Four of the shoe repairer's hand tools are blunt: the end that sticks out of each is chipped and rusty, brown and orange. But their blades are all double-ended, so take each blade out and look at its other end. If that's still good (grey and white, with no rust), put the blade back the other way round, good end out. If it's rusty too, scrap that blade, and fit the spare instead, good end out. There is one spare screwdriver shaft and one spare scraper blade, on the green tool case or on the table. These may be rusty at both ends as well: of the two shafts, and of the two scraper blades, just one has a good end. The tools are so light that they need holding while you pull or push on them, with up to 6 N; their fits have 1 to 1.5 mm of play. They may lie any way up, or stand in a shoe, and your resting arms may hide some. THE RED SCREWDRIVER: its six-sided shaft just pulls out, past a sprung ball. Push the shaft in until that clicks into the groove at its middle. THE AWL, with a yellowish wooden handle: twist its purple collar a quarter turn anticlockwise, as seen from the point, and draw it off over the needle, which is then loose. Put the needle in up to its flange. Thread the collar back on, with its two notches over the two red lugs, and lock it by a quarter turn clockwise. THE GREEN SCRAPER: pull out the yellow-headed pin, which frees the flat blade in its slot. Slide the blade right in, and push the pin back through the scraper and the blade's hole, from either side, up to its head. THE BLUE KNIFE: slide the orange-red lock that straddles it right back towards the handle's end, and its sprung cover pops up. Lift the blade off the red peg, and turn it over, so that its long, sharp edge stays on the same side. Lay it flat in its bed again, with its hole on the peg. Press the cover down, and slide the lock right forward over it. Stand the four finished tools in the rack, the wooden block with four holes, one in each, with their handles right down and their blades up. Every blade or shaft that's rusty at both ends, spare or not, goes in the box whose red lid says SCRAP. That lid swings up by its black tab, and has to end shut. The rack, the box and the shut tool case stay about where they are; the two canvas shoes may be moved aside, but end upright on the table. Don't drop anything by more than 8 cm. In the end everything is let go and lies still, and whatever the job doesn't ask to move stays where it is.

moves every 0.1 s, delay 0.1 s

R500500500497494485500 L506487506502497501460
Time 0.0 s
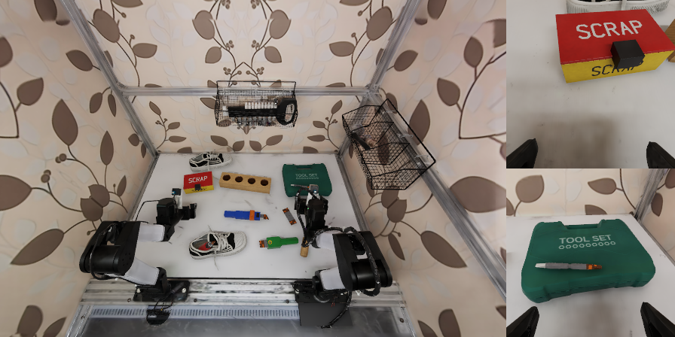C551 R568706372516536592599495485093 L420720370508559580600495494093

R500500500495489470500 L512475511505493502460
R500500500494487467500 L513469514506492502460
R500500500493484457500 L515468522511488502460
R500500500491481449500 L514476525512483502468
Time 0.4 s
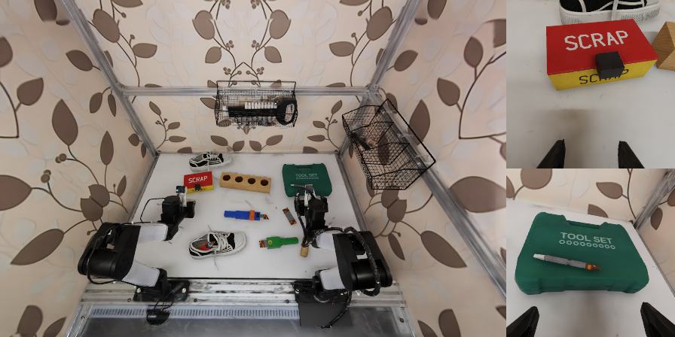C551 R568706372516537592596472494093 L425716372505557582600497496035

R500500500490479443500 L517496526512481503487
R500500500490478440500 L516510528513480502500
R501500500492483453500 L506508523512482501500
R501500500492482451500 L497494517512486499500
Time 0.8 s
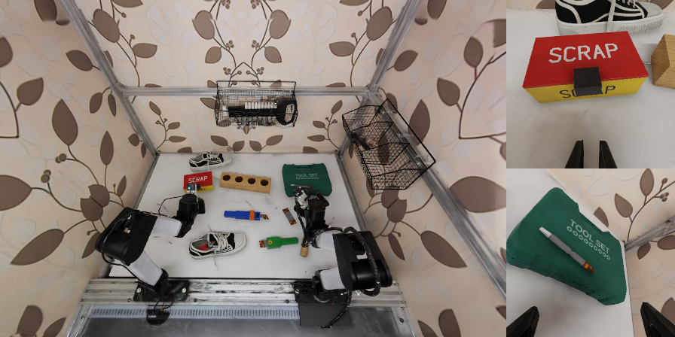C551 R568706372516537592569430516093 L433720377493553584600503506013

R501500500491481448500 L494479514512490498500
R500498505486481461460 L496478513511494497500
R499497510482484478460 L497484510508496498500
R498493515479488493460 L498487508506497498500
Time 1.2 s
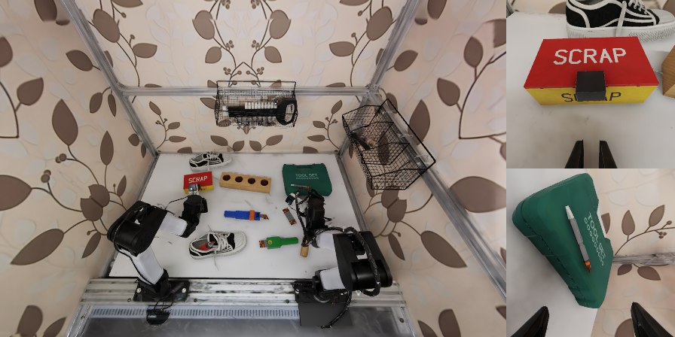C551 R568707372516540590531411534065 L432720379487548587599503514013

R496493515477489501480 L499490506505497498500
R494504508473489504489 L499492505503498499500
R493512503469489506500 L500494503
R492517501467490507500 L500497502
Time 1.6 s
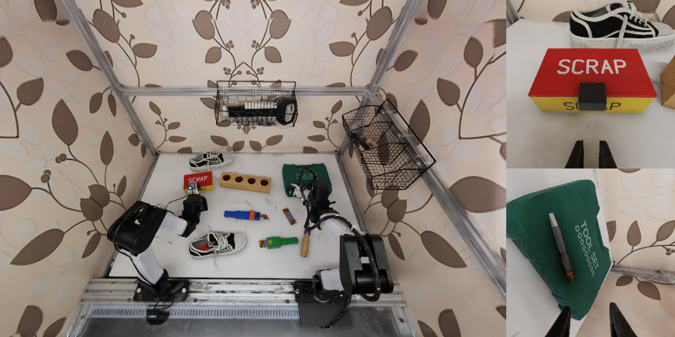C551 R569700380509554584526417550035 L432717381485545588599501516013

R491518500467490508500
R491515498468490508500
R492513496468490509500
R491511496468490509500
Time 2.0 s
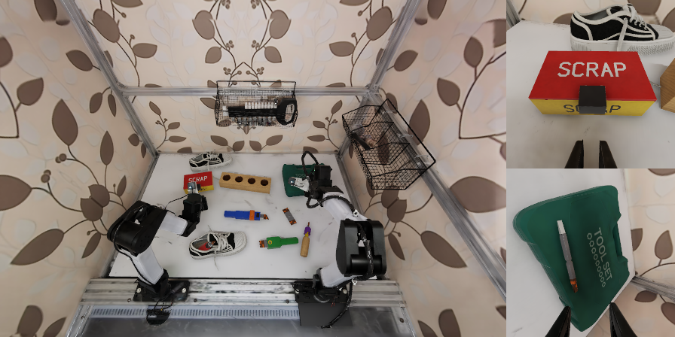C551 R568700385501572570526432569035 L432717381485544588599501517013

R491510495468490509500
R491509493468490509500
R491509491468491510500
R492509485475493508500
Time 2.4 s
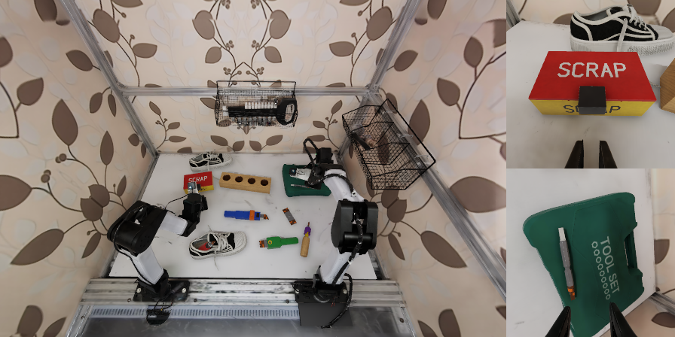C551 R567699392490588547523456587035 L432717381485544588599501517013

R492508483476493508500
R491507482476494508500
R492503490478494508500
R493504490478494508500
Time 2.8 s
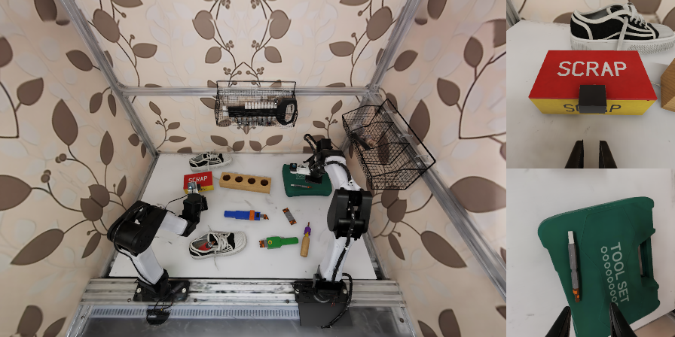C551 R566699393484594531520473594035 L432717381485545588599501517013

R493505485477494508500
R493504486476494508500
R493504483479495507500
R493505478483497506500
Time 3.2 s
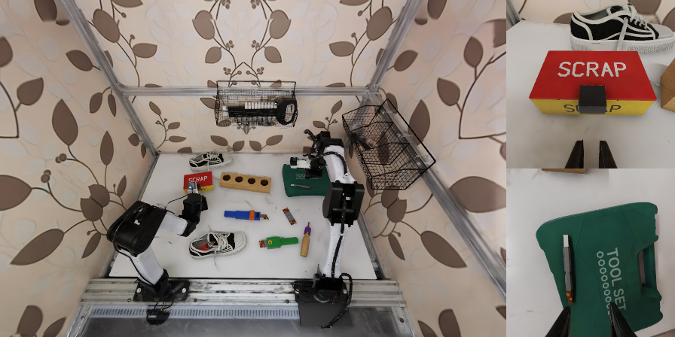C551 R566699398479596518517485597035 L432717381485544588599501517013

R494505473486498505500
R495503478489499504500
R495503484492499504500
R496502487493499504500
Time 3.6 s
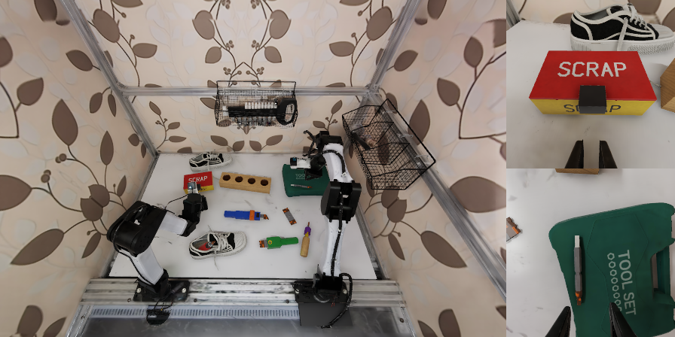C551 R565700395477597510516494599035 L432717381485544588599501517013

R496502490495499503500
R498502493496499502500
R498503497
R499502499
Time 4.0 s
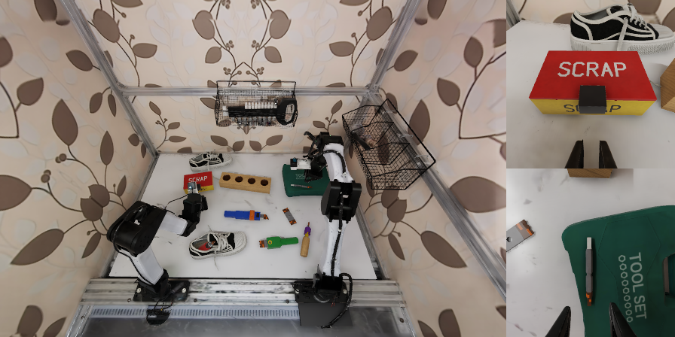C551 R565700392475597505515499599035 L432717381485544588599501517013

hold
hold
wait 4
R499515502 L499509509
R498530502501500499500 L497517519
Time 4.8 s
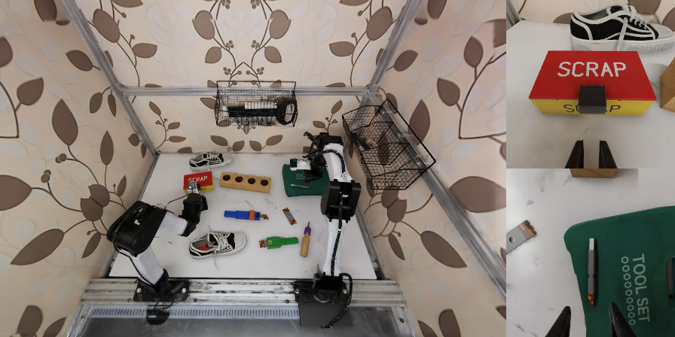C551 R564700392474597504515500599035 L432717381485544588599501516013

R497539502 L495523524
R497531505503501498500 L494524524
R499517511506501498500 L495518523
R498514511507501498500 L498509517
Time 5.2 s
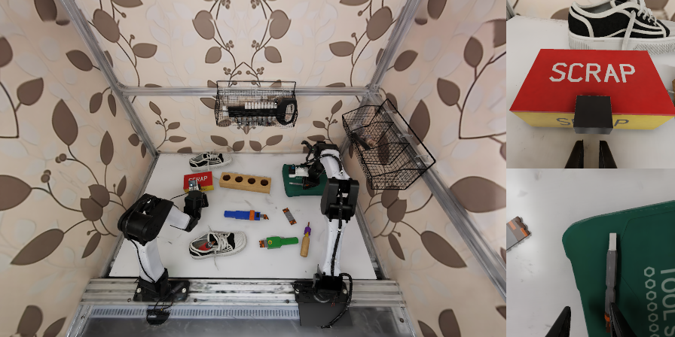C551 R564712390474597499515505599035 L431722387484545588598500517013

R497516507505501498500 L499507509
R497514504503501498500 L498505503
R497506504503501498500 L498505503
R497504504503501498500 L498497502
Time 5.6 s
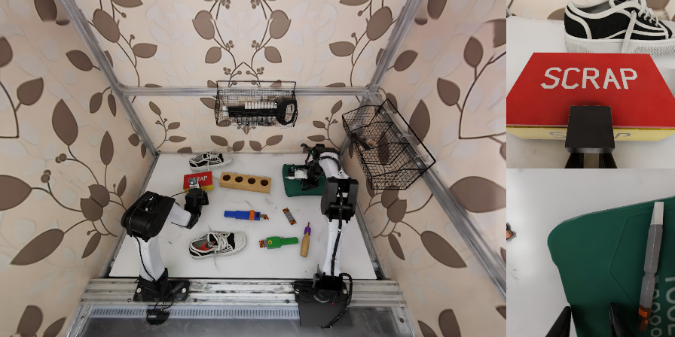C551 R564717391474597502515502599034 L431723391485545588599500516012

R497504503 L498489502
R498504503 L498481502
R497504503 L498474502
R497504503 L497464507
